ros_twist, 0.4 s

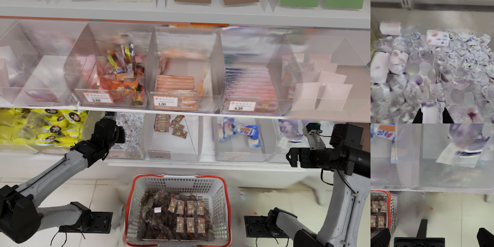R 200 -445 183, 45 0 -89, 2 -100 1, 95. L 367 287 69, 80 -2 -60, 0 -100 2, 20. Camera -104 -8 838, 55 -1 -83, 2 -100 2

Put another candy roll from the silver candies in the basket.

right_twist: {linear: {x: 0.000, y: 0.000, z: 0.000}, angular: {x: 0.00, y: 0.00, z: 0.00}}
right_gripper: {position: 0.095}
left_twist: {linear: {x: 0.000, y: 0.001, z: -0.002}, angular: {x: 0.00, y: -0.01, z: 0.00}}
left_gripper: {position: 0.013}
